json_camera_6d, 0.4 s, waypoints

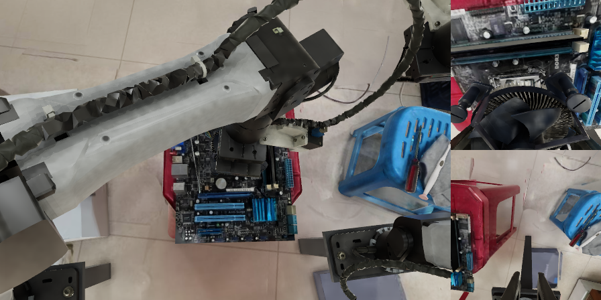R 267 -112 469, -9 14 99, 99 -10 10, 18. L 18 -10 521, -11 29 95, -9 95 -30, 87. Camera 1025, 6 -28 -96
{"right": {"position": [0.267, -0.112, 0.469], "rotation": [-0.111, -0.985, 0.130, 0.990, -0.098, 0.103], "gripper": 0.018}, "left": {"position": [0.018, -0.010, 0.521], "rotation": [0.990, 0.120, 0.074, -0.093, 0.951, -0.296], "gripper": 0.087}}

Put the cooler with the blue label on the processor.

{"right": {"position": [0.269, -0.115, 0.458], "rotation": [-0.110, -0.989, 0.103, 0.991, -0.101, 0.091], "gripper": 0.017}, "left": {"position": [0.020, -0.011, 0.524], "rotation": [0.991, 0.128, 0.044, -0.110, 0.950, -0.291], "gripper": 0.047}}
